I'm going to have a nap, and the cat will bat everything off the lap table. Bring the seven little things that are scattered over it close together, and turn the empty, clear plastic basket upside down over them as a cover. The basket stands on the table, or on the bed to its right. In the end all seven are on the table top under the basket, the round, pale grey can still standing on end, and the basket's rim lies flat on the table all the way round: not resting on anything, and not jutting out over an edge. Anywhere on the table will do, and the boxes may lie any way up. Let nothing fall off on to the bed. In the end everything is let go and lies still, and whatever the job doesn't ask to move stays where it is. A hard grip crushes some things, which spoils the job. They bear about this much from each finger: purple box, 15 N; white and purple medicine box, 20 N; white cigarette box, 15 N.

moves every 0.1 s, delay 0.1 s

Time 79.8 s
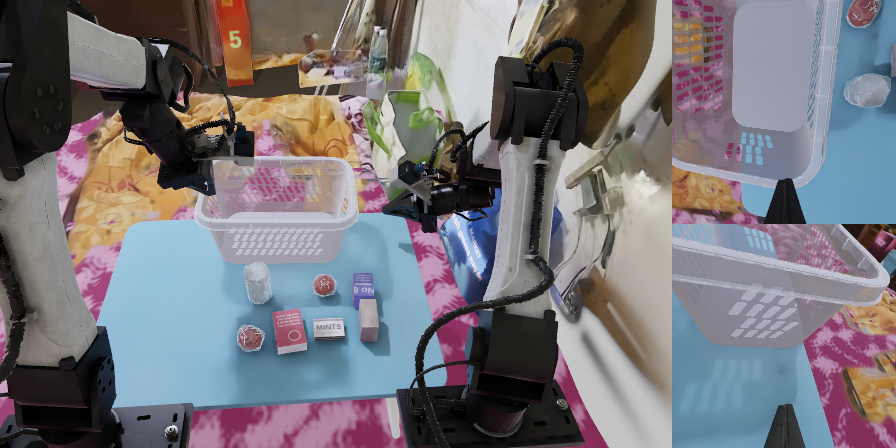C542 R533650424412543520509474596000 L451623403539588526512523403000

L455514523520511456500
R486499498500496500500 L465531529519508455500
R473498496500492500500 L472533539522504455500
R464499496501490500500 L497526540520502463500
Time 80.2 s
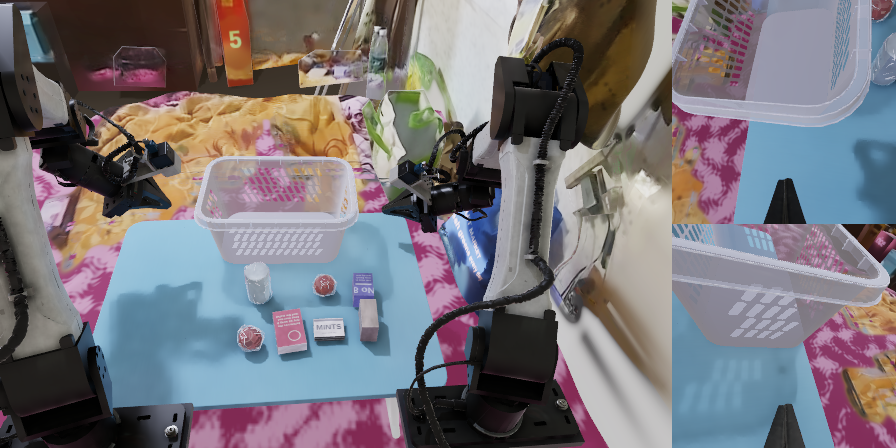C542 R532650425412543519508473596000 L433641409570564532521524405000

R459501494500489500500 L517520537516500470500
R472502493499492500500 L529506524511501481500
R487502496499496500500 L531498517507502488500
R497500498 L521491511504501491500
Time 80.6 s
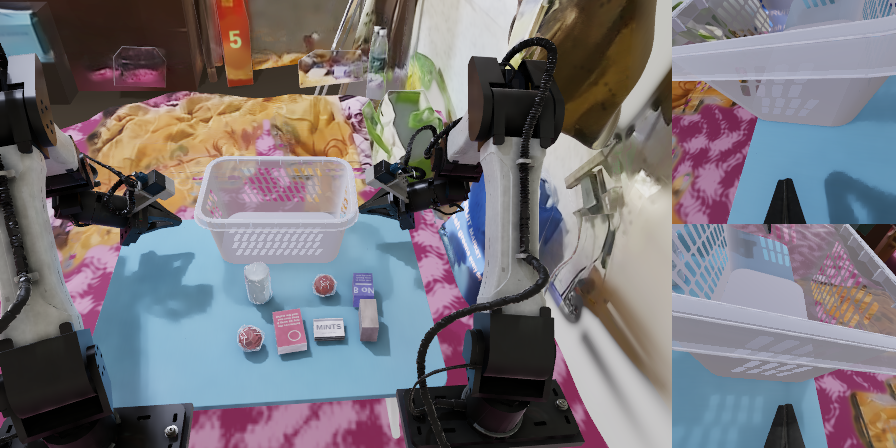C542 R521650424410543511498472596000 L438652416579549536524528407000

R500500498 L512491504502500491500
R500500497 L505491500500499491500
R500500497 L504491498500499491500
R500500497 L504491497500499491500
